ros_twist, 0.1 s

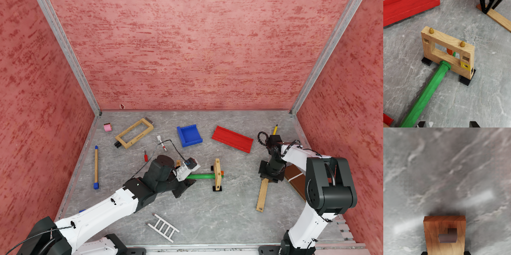R 304 -306 15, -1 0 -100, -40 -92 0, 27. L 244 42 161, 42 -70 -59, -87 -50 -2, 33. Camera -101 51 885, 63 -2 -77, -1 -100 1

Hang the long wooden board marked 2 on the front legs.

right_twist: {linear: {x: 0.003, y: 0.022, z: 0.132}, angular: {x: -0.05, y: -0.03, z: -0.17}}
right_gripper: {position: 0.000}
left_twist: {linear: {x: -0.014, y: -0.069, z: 0.016}, angular: {x: 0.55, y: -0.29, z: -0.16}}
left_gripper: {position: 0.032}
